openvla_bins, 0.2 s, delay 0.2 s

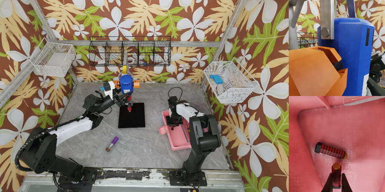R 191 206 917, 0 63 78, 100 -4 3, 13. L -89 -37 704, 83 -55 9, 51 67 -54, 62. Camera 871, 0 -64 -77

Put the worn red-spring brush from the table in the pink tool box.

127 128 128 128 128 128 29 128 128 128 128 128 128 135
